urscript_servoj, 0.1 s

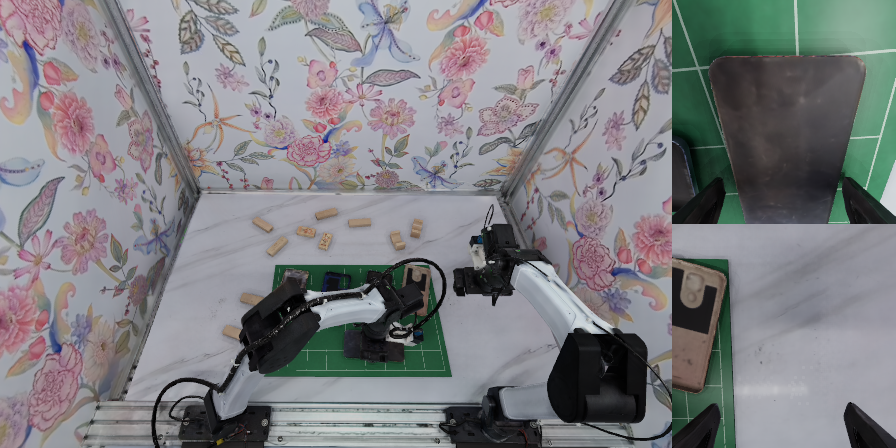R joints 0 81 57 -49 1 0, 299 -304 108, 30 -1 -95, 1 -100 1, 86. L joints -62 121 87 -57 0 32, 184 -39 21, 1 1 -100, -100 7 0, 86. Camera -140 57 897, 64 0 -77, 0 -100 0
servoj([-0.0040, 1.4071, 0.9989, -0.8586, 0.0220, -0.0079]) # right
rq_move(22) # right
servoj([-1.0865, 2.1071, 1.5164, -0.9874, 0.0013, 0.5592]) # left
rq_move(21) # left

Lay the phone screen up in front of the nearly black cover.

servoj([-1.0865, 2.0694, 1.5265, -1.0035, 0.0040, 0.5516]) # left
rq_move(19) # left
